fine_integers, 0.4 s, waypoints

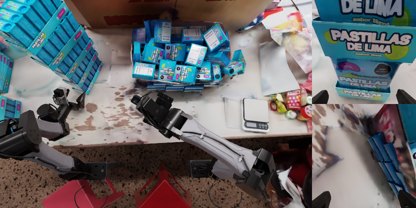R 274 -41 177, 58 14 -80, 74 -50 44, 92. L 393 388 54, 94 -25 -25, -25 -97 3, 92. Camera 61 -43 844, 31 0 -95, -2 -100 -1
27369,-4052,17694,24181,14518,8859,9200,39278,38829,5428,23335,-2681,18042,9200

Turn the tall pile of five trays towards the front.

27371,-4050,17699,24198,14534,8836,9200,42370,38056,5452,22920,-3364,18212,9200
